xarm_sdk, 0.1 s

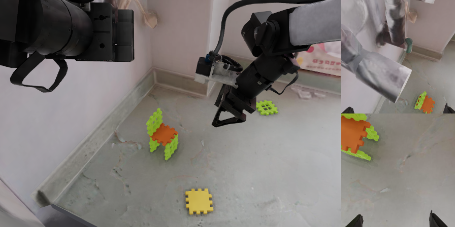R 353 -47 87, 6 53 -85, 97 -22 -7, 69. L 274 170 314, 84 -1 -55, -2 -100 -1, 92. Camera -67 40 494, 71 4 -70, 4 -100 -2
right.set_servo_cartesian([353.4, -47.2, 86.7, -175.4, -32.0, 75.0])
right.set_gripper_position(640)
left.set_servo_cartesian([274.4, 170.3, 314.4, -178.6, -56.8, -2.5])
left.set_gripper_position(850)

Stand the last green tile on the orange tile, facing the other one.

right.set_servo_cartesian([382.5, -80.7, 82.5, -179.7, -21.4, 85.1])
right.set_gripper_position(650)
left.set_servo_cartesian([274.4, 170.2, 314.5, -178.6, -56.9, -2.5])
